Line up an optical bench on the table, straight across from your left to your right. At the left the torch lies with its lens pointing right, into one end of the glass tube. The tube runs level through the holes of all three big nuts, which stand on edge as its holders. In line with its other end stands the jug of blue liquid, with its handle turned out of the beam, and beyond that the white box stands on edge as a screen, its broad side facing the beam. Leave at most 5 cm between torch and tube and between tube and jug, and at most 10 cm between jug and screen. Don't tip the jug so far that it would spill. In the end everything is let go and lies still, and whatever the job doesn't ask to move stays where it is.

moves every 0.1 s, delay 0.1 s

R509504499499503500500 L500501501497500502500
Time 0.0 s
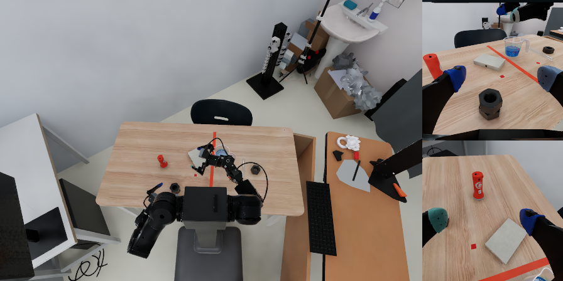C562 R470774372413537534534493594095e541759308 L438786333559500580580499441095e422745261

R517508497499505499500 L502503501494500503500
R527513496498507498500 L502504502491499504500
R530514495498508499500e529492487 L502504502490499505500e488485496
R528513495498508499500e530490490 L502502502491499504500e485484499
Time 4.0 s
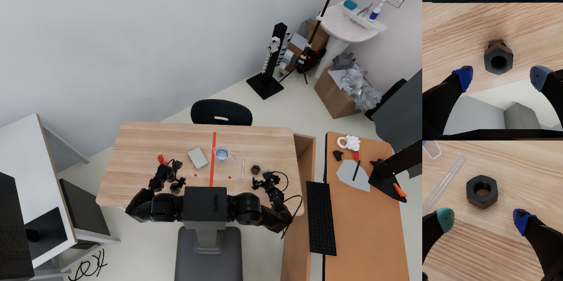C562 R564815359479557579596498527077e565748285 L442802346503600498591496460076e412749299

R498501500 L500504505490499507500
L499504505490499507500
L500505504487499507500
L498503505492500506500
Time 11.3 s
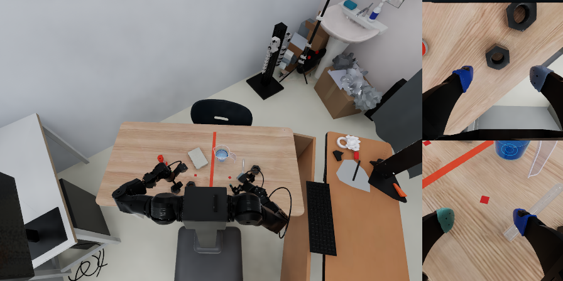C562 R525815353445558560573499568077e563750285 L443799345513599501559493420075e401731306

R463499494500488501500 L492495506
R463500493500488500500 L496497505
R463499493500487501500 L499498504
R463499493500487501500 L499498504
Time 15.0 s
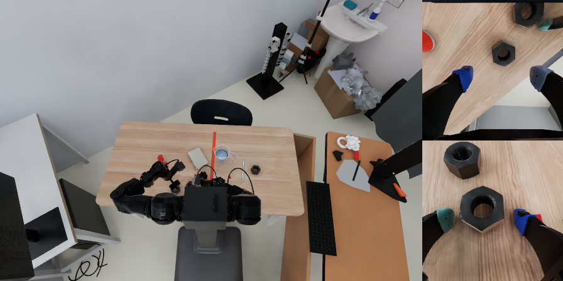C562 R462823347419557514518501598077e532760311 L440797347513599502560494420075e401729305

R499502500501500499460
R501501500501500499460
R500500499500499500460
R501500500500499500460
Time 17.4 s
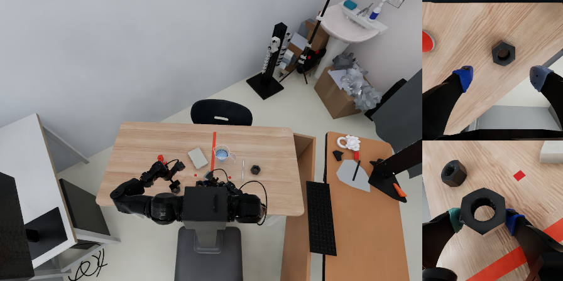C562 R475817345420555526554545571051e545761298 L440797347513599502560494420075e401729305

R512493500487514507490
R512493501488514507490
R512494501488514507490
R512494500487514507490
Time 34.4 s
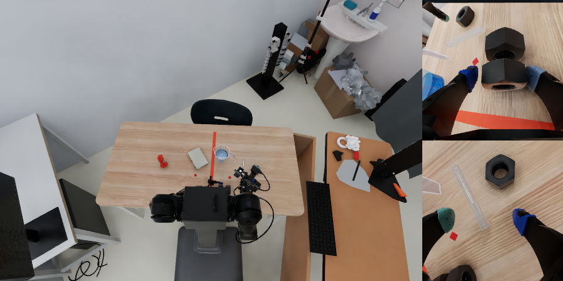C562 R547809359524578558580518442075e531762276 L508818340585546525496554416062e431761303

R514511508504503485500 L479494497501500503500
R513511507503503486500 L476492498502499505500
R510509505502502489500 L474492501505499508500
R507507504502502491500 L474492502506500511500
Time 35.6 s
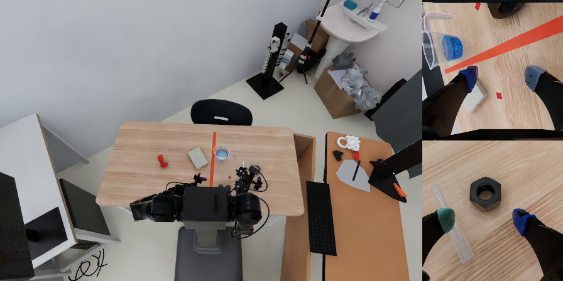C562 R554814363547564561579501439075e528764281 L481812346555571543468566432063e413750299

L476495510510499517505
L475496510509499517500
L476496509509500517500
L475496509509500518500
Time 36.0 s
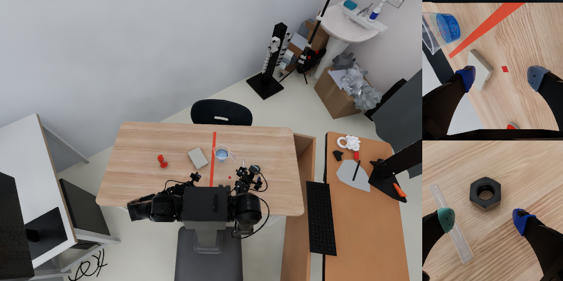C562 R554814363547564561579501439075e528764281 L471810350537575554453566441069e410748299

L475496509509500517500
L475496510510499517500
L474496511510499517500
L475496510509500517500
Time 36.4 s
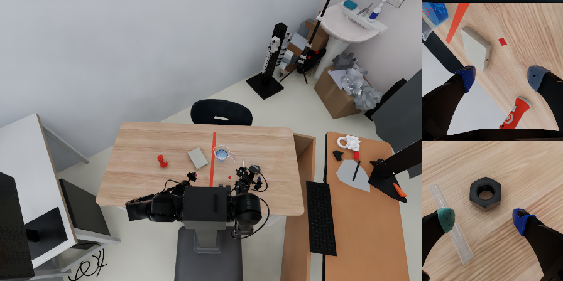C562 R554814363547564561579501439075e528764281 L462809354518574565439560449069e409747299

L474496510509499518500
L474495511510499517500
L474495511510499517500
L474496511510499518500
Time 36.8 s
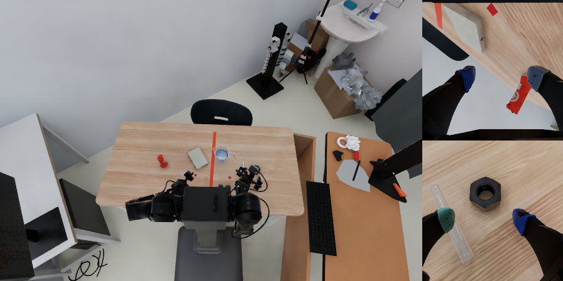C562 R554814363547564561579501439075e528764281 L453807358502566575426552456069e409747299

L474495511510499518500
L475495511509499518500
L477494511509499517500
L476494511509499517500
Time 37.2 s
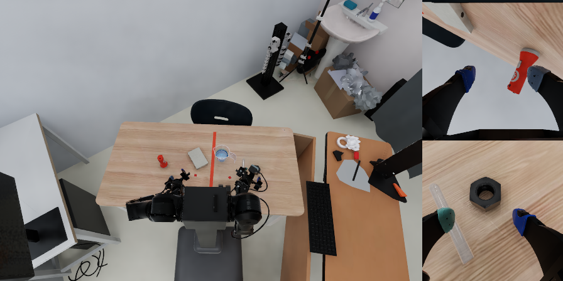C562 R554814363547564561579501439075e528764281 L442806362486554583416538462069e410747299

L476494511509499518500
L476494511510498518500
L478494510509498517500
L481494509507499516500
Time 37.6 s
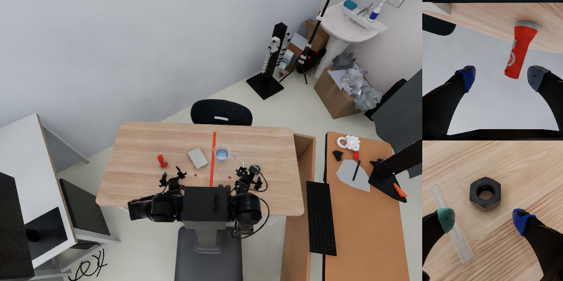C562 R554814363547564561579501439075e528764281 L432803367472535589409520464069e411749300

L486495508506499512500
L488496507505499509500
L490496506504499508500
L490495505504500508500e501499508
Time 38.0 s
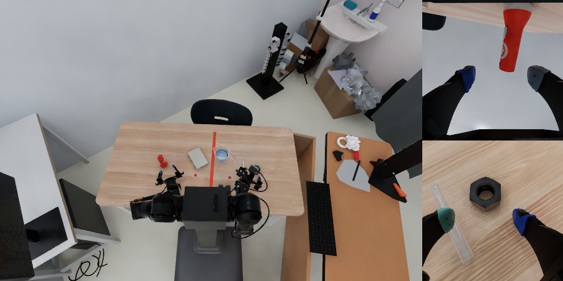C562 R554814363547564561579501439075e528764281 L428802369467526591407511464069e413750300

L492496505504500507500e501499508
L494497504502500506500
L494496504502499505500
L494496505503499505500
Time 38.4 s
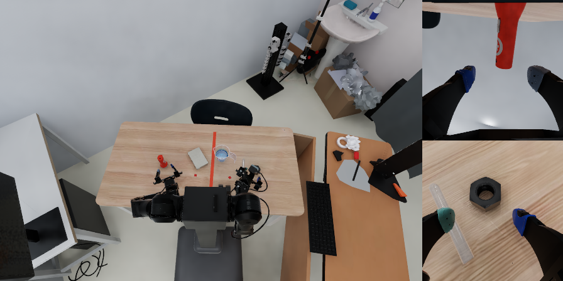C562 R554814363547564561579501439075e528764281 L425801370465520592407504464069e413750302

L493496505503500506500
L496497504502500504500
L499497502
L500497502
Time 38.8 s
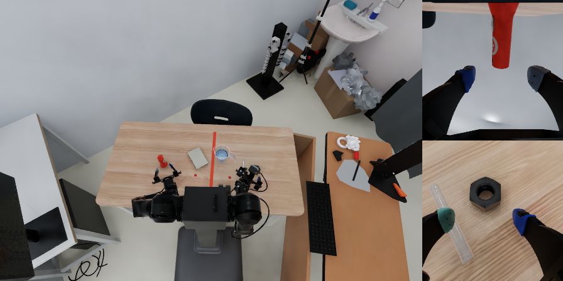C562 R554814363547564561579501439075e528764281 L423801370464517592407501463069e413750303

L499497502
L499498502
L500498502
hold
hold
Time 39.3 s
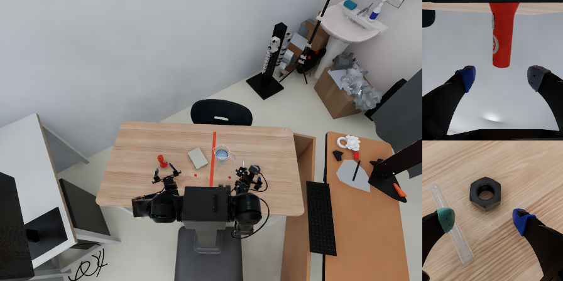C562 R554814363547564561579501439075e528764281 L423801371464516592407500463069e414750303

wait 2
R503504503
R505508507
R507512511
R510512512
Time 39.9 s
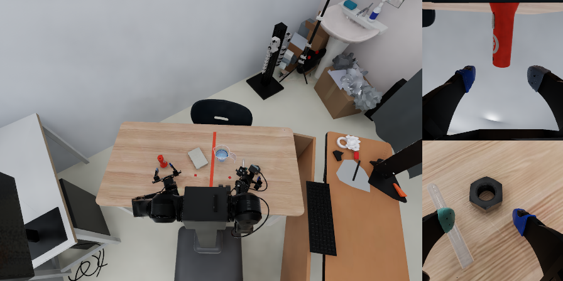C562 R554816364547564561579500439075e528764284 L423800371464516592407500463069e414750303

R510511509
R508509508499501500500
R506507507
R506505507
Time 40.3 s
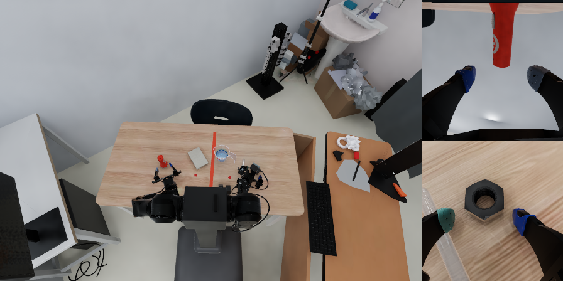C562 R557820367547565560579500439075e529764289 L423800371464516592407500463069e414750303

R506505505
R506505504
R505504505
R506504505
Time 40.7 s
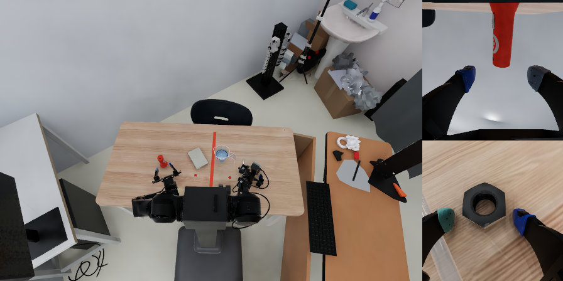C562 R558822369547565560579500439075e530764292 L423800371464516592407500463069e414750303

R504503504
R503501502500501500460
R502500501500500500460
R501500501501500500460
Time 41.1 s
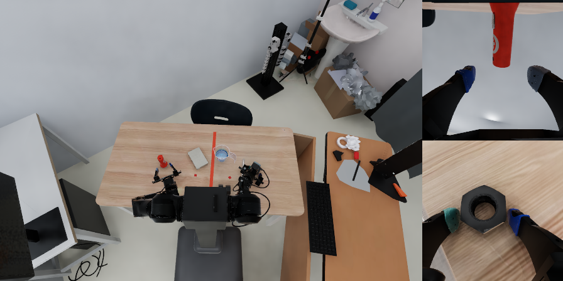C562 R559823370547565560579500438056e530764294 L423800371464516592407500463069e414750303

R501500500501500500460
R501500500500500500460
R501500500500500500460
hold
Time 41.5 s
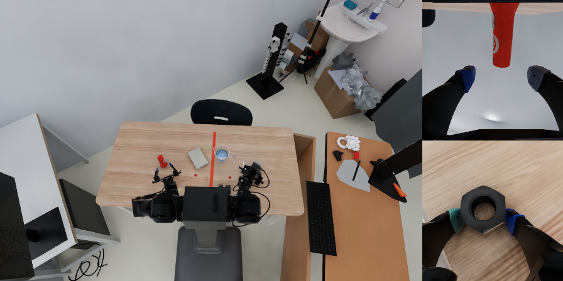C562 R559823370547564560579500438051e530764294 L423800371464516592407500463069e414750303

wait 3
R500496499500501501490
R500492498
R496487497500501505490
R495483496500501507490
R493481495500502511490
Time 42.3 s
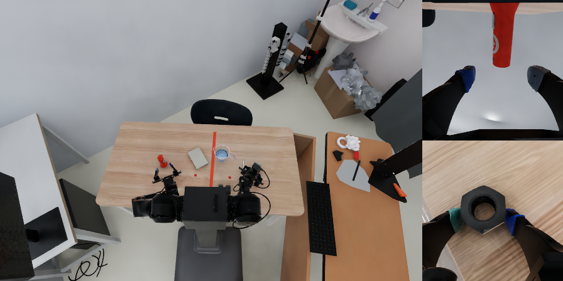C562 R557822368542571557578505437051e530764290 L423800371464516592407500463069e414750303

R491482492500504514490
R489485490499504515490
R488487490499504516490
R488487489499504517490
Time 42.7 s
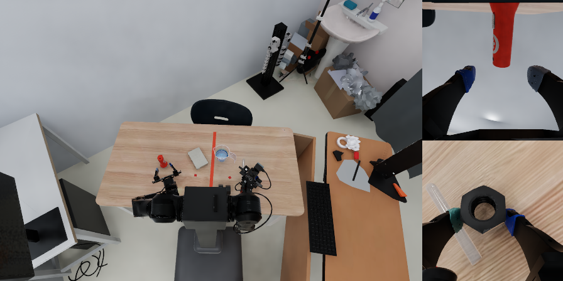C562 R553818364529580553572518433051e530764285 L423800371464516592407500463069e414750303

R489487489499504517490
R488489489498504516490
R488490489498504516490
R488490489499504517490
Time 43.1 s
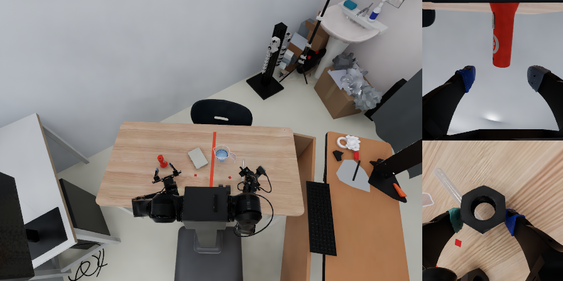C562 R548815358511587548561532428051e530763282 L423800371464516592407500463069e414750303

R488491488498504517490
R487492488498504517490
R486493488498504518490
R487494488498505518490
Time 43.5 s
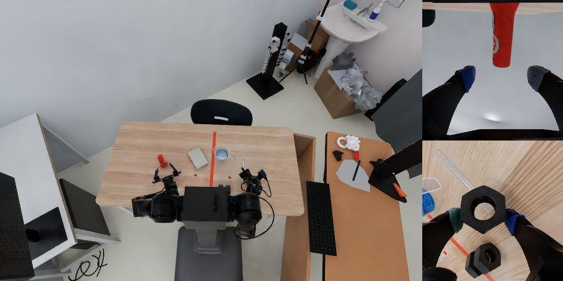C562 R543812353491589545547544423051e530763279 L423800371464516592407500463069e414750303

R486495488497504518490
R484497488497504518490
R484497488497504518490
R484499487497504519490
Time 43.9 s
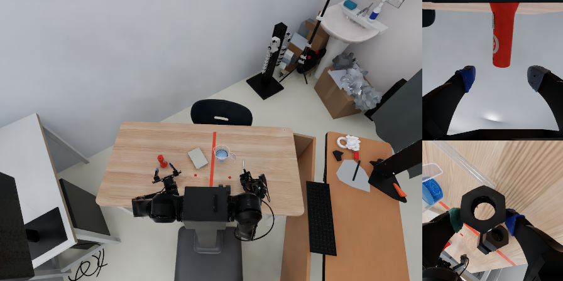C562 R537811348469585543528551419051e530762277 L423800371464516592407500463069e414750303

R483501487496504519490
R483502487496504519490
R482501487496504520490
R484503488497504518490
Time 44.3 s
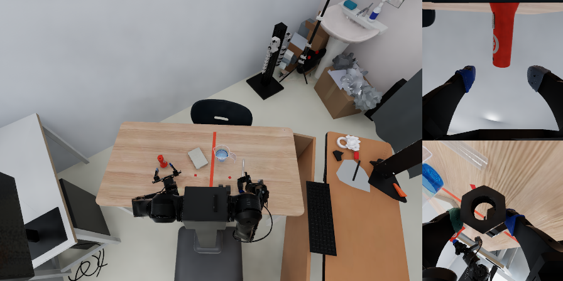C562 R532811344452578542512553416051e529762276 L423800371464516592407500463069e414750303

R485505490498503515490
R488504493498502511490e504499496
R491504496499501508490e505499497
R494505496499500505490
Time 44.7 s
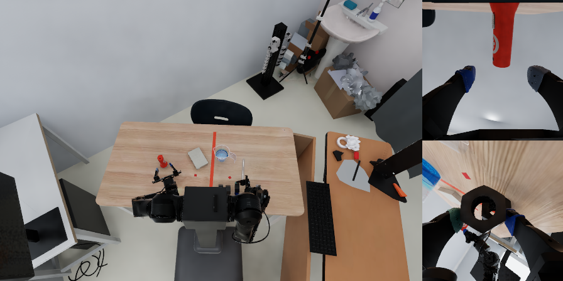C562 R528813340441569542499551414051e528762275 L423800371464516592407500463069e414750303

R494506497499500504490
R494503499500500504490
R495503501501500503490
R496503503
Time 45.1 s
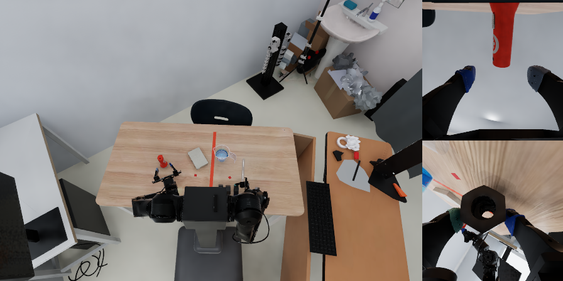C562 R526817338439568541497549413051e529762275 L423800371464516592407500463069e414750303

R497503503
R497500503
R497498502
R497497503
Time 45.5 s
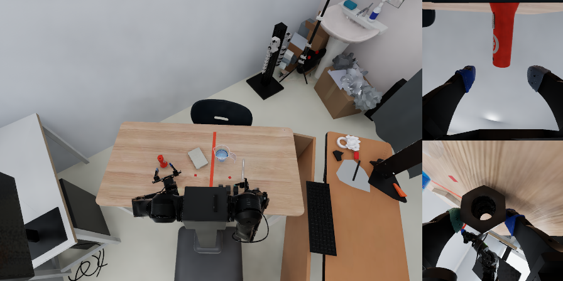C562 R526818338439568541497549413051e529762276 L423800371464516592407500463069e414750303

R497497503
R497497503
R497497503
R498498502
R498498501
R498499501
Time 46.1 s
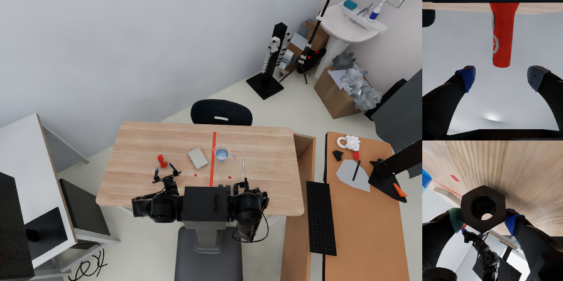C562 R526818339438567541496550414051e529762276 L423800371464516592407500463069e414750303

R499499500
hold
R500501500500499502490
R500503500500499503490
R500505500500499503490
R500506499500498503490
R501504499
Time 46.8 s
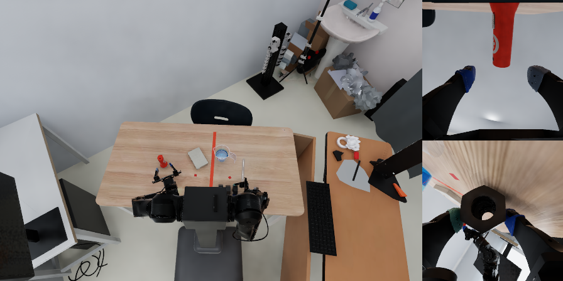C562 R525819339434563541495551414051e530763278 L423800371464516592407500463069e414750303

R501502499
R500501499499500500514
R500501499499500500513
R501501499499500500511
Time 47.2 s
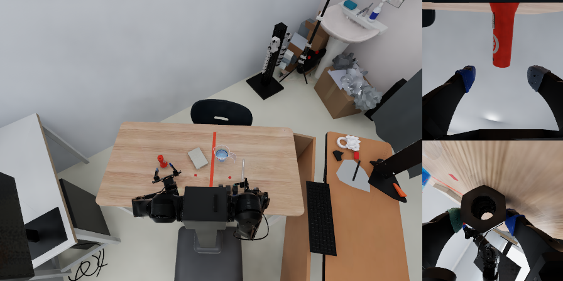C562 R525819339433562541495551414057e531763278 L423800371464516592407500463069e414750303

R502503498
R502503498
R501502499
R501502499
R502496496
R503490493
R504485491501498497500
